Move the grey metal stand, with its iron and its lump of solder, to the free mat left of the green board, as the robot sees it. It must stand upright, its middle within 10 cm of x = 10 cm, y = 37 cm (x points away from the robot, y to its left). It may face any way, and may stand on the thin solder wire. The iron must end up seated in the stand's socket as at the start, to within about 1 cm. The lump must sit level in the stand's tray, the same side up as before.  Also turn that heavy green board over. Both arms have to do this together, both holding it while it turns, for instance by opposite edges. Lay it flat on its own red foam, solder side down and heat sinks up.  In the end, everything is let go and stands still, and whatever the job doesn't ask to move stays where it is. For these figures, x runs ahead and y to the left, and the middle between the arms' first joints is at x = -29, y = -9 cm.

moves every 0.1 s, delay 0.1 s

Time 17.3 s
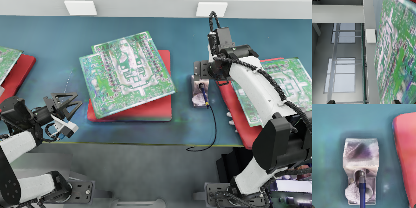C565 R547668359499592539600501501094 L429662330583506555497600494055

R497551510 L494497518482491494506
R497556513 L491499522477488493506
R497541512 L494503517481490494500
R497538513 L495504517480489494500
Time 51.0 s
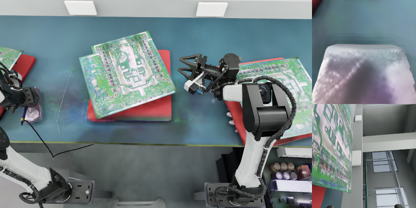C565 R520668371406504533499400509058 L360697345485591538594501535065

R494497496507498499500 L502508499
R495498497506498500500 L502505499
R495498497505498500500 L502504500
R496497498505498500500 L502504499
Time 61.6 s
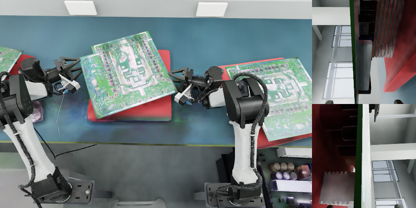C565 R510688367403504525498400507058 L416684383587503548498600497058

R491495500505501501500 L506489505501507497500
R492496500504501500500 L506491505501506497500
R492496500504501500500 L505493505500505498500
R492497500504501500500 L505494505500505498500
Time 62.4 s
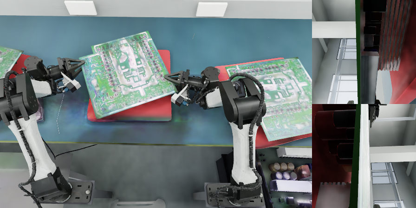C565 R506687366403503524498400505017 L420682384592499538501600500017

R498497501504502500500 L499495506
R498497501504501500500 L499496506
R498497500503501501500 L499497505
R499497500 L500499503
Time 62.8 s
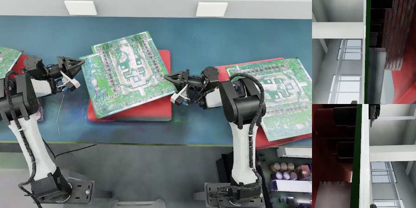C565 R506687367403503525498400504012 L420681384593499538501600500013

R500498500502500501488 L500500502499499500487
R500500499500500500488 L500500502500499500487
L500497502
L500497502
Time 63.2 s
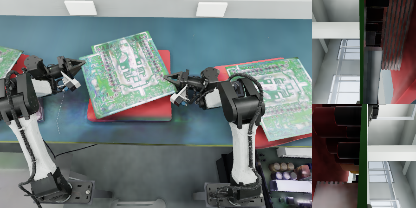C565 R506687367403502525498400501004 L420682384593499538501600500003

L500497502
R500494502 L500495504
R500490504 L500493506
R500483505 L500488507
R500475507 L500483509
R500468507 L500475509
R500460507 L500468509
R501453509500499501497 L500459506
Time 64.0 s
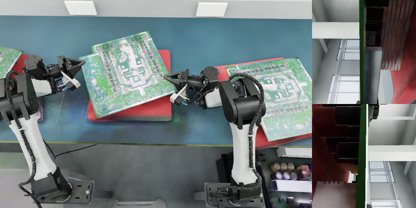C565 R506686367403503525497400503004 L420682385593499538501600499003

R501446510501498501497 L500451503
R501443520502492502497 L500445492
R501439528503487502497 L500440481503500501497
R501438534504484503497 L500437472504500501497
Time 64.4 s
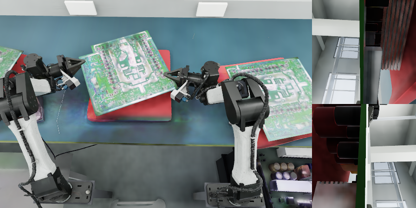C565 R506684369403506524496400507004 L419681385592500539503600495003

R500441533507482503497 L500433464508504502497
R500450522511487503498 L501435468512508503498
R501451514514490503497 L504437470514512503498
R502452509515492503497 L507438470515515503498
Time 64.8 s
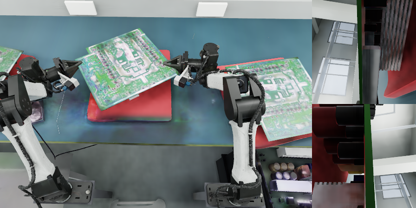C565 R505678378401506509496401516003 L417679382586503550506599485003

R503451510516492504497 L508437468516515504498
R503451508516493504497 L508438470516516504497
R503451505516494503497 L509438471516517504498
R503451503517496503497 L509440473516517504497
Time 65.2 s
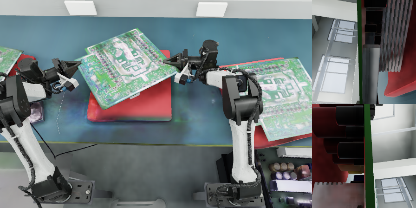C565 R505678380400505505496402517003 L417678381586503552506599485003

R503452503517496503497 L509440473517517504497
R503452503517496503497 L509440473517517504497
R503452503517496503497 L509440473517517504497
R503453503517496503497 L510441474517517504497
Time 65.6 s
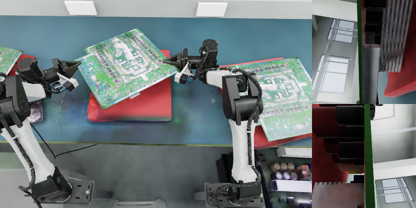C565 R505677381400505505496402518003 L417678381586503552506598484003

R504456502518497503497 L511444475517517504497
R504462501517498503497 L511451477516516505497
R504471499515499502497 L511462478514515504497
R503478499512500501497 L510471480511514504497
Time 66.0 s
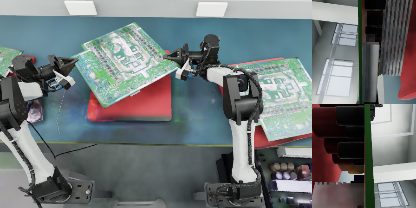C565 R505671382400503502497401513003 L417669379587501549505599490003

R502483499509500501497 L509481482509513503497
R501490500506501500497 L508490484506512502497
R501496501504501500497 L507497486504511502497
L507501488501510501497
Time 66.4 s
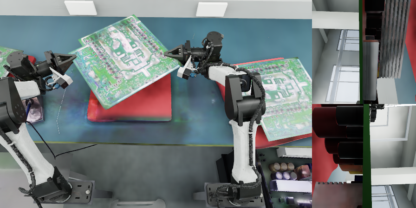C565 R505666381400502501498400504003 L418663377589499546502600498003

R499501502 L506502489500509500497
R499501502 L505502489500508500497
R499501502 L505502490499508500497
R499501502 L505502490499508500497
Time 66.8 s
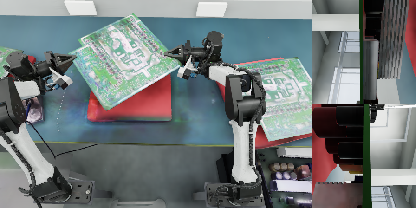C565 R506666381400502500498400502003 L418663377589499545502600499003

R499501502 L505502490499508500497
L504502491499508500498
L504501491499507500497
L505500491500507500498
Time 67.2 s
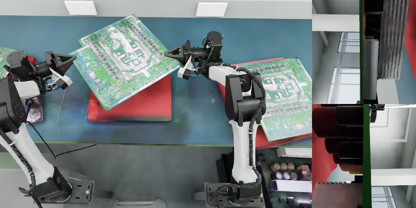C565 R506667381400502500498400503003 L418663376590499544502600498003

L505499491500507500497
R499499501 L505499491501507500497
R500499501 L504499491501507500498
L504499491501507500498
R499498502498501500497 L505498490499507499498
R499498503496500500497 L505498489497507498498
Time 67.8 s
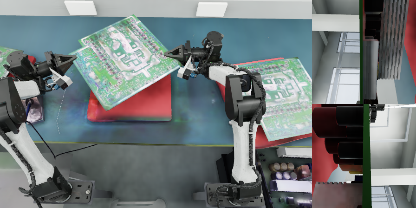C565 R506667381400502500498400503003 L418663377590499544502600498003

R499497505490499500497 L505497486492507496498
R499495507484498500497 L506495484486507493498
R499486510477496500497 L507486481480507490497
R499480511473495499497 L508477477476507488497
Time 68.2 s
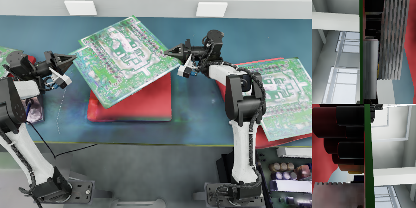C565 R506665381400502500498400507003 L418663377590499544504600494003

R499475512469494499497 L509472475472507487497
R499475512465494498497 L510473473468508485497
R500481511461495497497 L511480474463508483496
R501487511457496496497 L511488476459508482496
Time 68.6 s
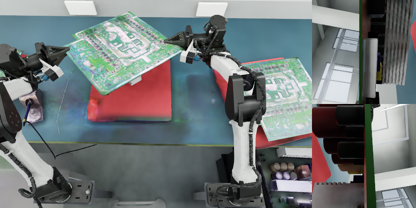C565 R505652384400501494498402521003 L418648374589498545510598484004

R502495510454498496497 L511496481455508481496
R502500510453499495497 L511499486454507480495
R502504510452501495497 L510500491453506480496
R501503510453502495497 L508498496454505480495
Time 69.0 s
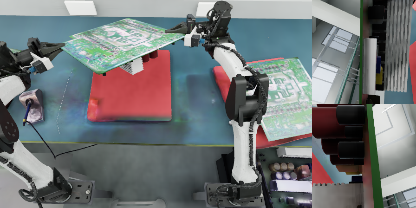C565 R506639383401501488493413548004 L419637369591498541520589460005

R501502510454503495497 L508496499455503481495
R501500509455504495497 L507495501455502481495
R501496509456504495497 L507494503455500481495
R501492509456505495497 L507492505455499481495
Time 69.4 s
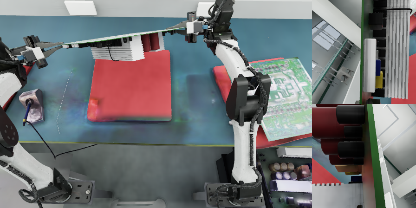C565 R507635383401501486489431572004 L420632366593498536526572436005

R501488508456505495497 L507490506455498482495
R502487508456506495497 L508489506455498482495
R502488507456506495497 L508493506454498481495
R503490507456506495497 L509497506453498481495
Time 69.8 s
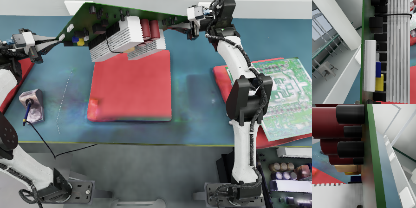C565 R507630382401501485487454588004 L420625366593498536531551420006

R504493507456506495497 L510502506453498481495
R504495506456506495496 L510506507452498481495
R504499506456506495496 L510511508452498481495
R505501506456506496496 L511515508452499481495
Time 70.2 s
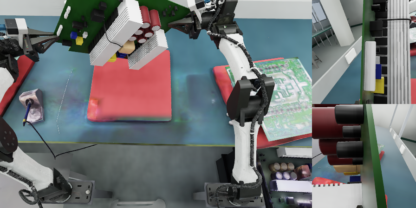C565 R507627382401500486486481597004 L421621366593499536535526410006

R505505505456506496496 L511521508451499481495
R505509504455507496496 L511526507451499480495
R505514504456506496495 L511533508451499481495
R504518504456506496495 L511539508451498481495
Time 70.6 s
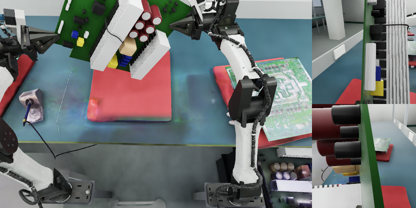C565 R509628381401500487487510599005 L422621365594499535535498406005

R503524506457506496495 L510547507451498481495
R503529506457506496495 L510555507451498481495
R503533506457506496495 L510561508451498481496
R504535506457506496494 L511564509452499482496
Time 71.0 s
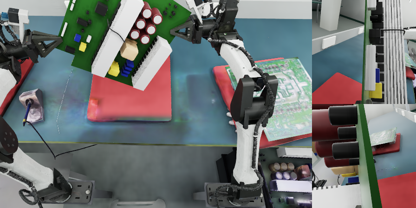C565 R510634380401499487488539591006 L422625365594499535533469411005

R504538505457506496494 L510570510452499482496
R504542506457506496494 L510577512452499482496
R503533506464506497493 L509571512459498485497
R503538507463506497493 L509576511459498485497
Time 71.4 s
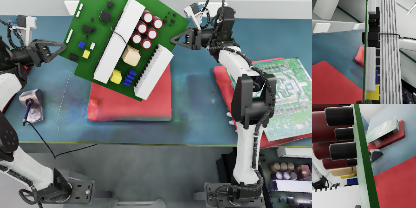C565 R511643379401499488490561579007 L423633364594500535529444422004

R502544507461506497493 L509580510458498484497
R501538508466506497493 L509573510463498486497
R501547509464505497494 L509580509461498486497
R499540510470505498494 L509569508468498488497
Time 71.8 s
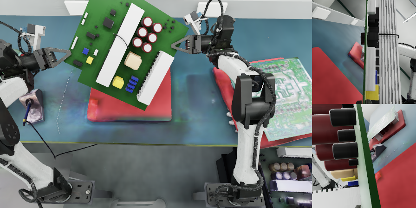C565 R511648378401499489492574567006 L423641364594500535524430433004

R499550511468505498494 L509577507466498488497
R499548511471505498495 L509572506471498489497
R499547511473505498495 L509569505473498490497
R499556511470505498495 L510576504470498489497
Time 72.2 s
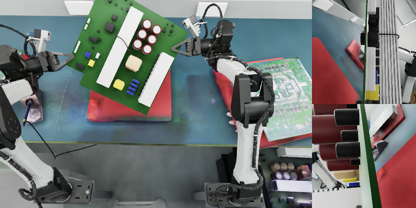C565 R512652378401499489493582557005 L423647365594500534520420444004

R499565510466505497495 L510582503466498488497
R499561510468505498496 L511577502469498489497
R499557509470505498496 L511570500472498490497
R499560509469505498496 L511571499471498489497
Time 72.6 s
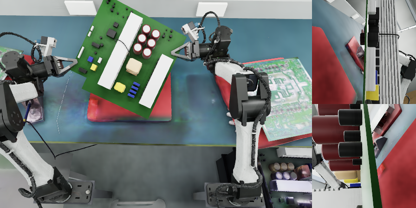C565 R512658378401499490494588547004 L423656366594500534516412456004

R499567508467505497496 L511575499469498489497
R499564508468505498496 L511571499471498489497
R499568507466505497497 L512574498469498489497
R499568506465505497497 L512573496468498488497
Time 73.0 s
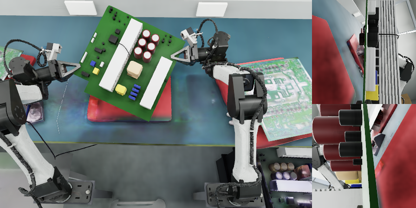C565 R512666379401499490495594535004 L423665367594501534512406467003

R499569505464505497497 L512573495467497488497
R499571505463505497497 L511575495466497488497
R498563504467505497497 L511566494470497489497
R498560504473509493497 L511560494474493496497
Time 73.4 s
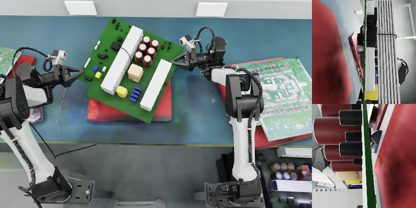C565 R512675380400498491497598520004 L424675367594501534508402481003

R498556503480513490497 L511556494478489502498
R499550503482513489497 L511550494480488503498
R499542503486516486514 L511544494482485508514
R498537505489518483500 L510539494484484512505
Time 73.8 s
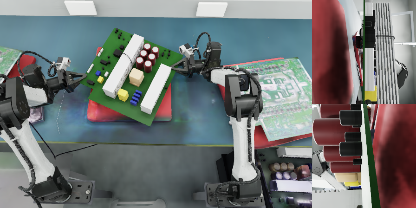C565 R512684380400501496501599510005 L424682367593502536506401491004

R499533501491515484500 L509540496486483513500
R498520485490505491493 L504549496486483514500
R497510482495501495493 L500554495486482514500
R495509483498501495493 L499552494487483515500
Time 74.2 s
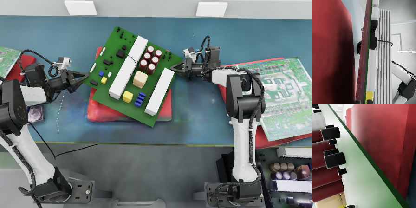C565 R514694385403520516521598504018 L427681367590509543513401493006

R494510485498500496490 L500544494488486512500
R493510489499501496514 L501541495487487511509
R493510491500501495500 L501539496487487511509
R493509490500500497496 L501538495488488509505
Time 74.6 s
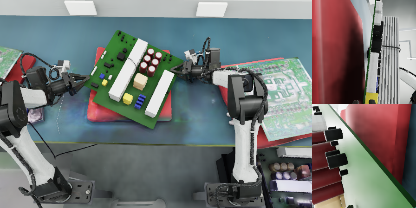C565 R514696383406527521528596502026 L426685367585517549522403496013

R494501487500495502485 L500540493488490507500
R491492485500492506492 L499541492488491506500
R492492485501492506493 L500538493489493505500
R492493485501492506493 L501537492490493505500
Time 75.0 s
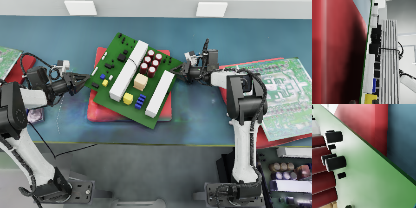C565 R514699384409532525533594499024 L426686367583520552525403498016

R492493486501492506494 L501533493491494504500
R493494486501492506505 L502526495493496503500
R493494488501492506500 L502518498495498503500
R493493489501493506500 L502513500497499502500
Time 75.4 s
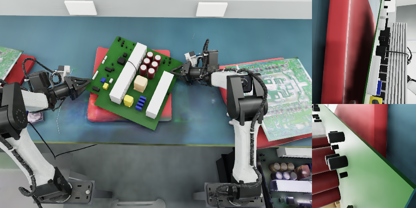C565 R515699383409533525533594499022 L425692365579526555528404506016

R493492490501493505500 L502511499
R493493490501493505500 L502508499
R492492490501493505500 L502507498
R492493491500493505500 L502504498
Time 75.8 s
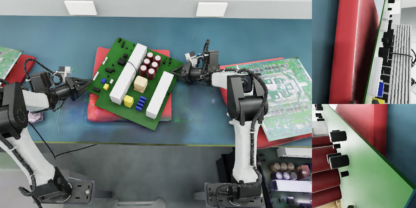C565 R515699383408532524533594500020 L425694366577529556530405508016

R492494491499494505500 L503501498
R492494492498495504500 L503499498
R492495493498496504500 L503499499
R492497494498496503500 L503499499
